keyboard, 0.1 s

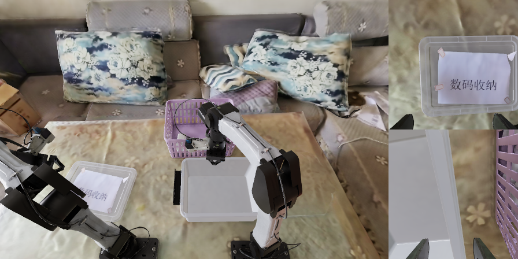R 79 672 395, 0 100 -2, 13 2 99, 45. L -495 610 327, 14 92 36, 98 -8 -18, 78. Camera 819, 0 78 62, 100 0 0

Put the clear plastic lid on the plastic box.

R> a12 r3 s3 e3 j1 z33
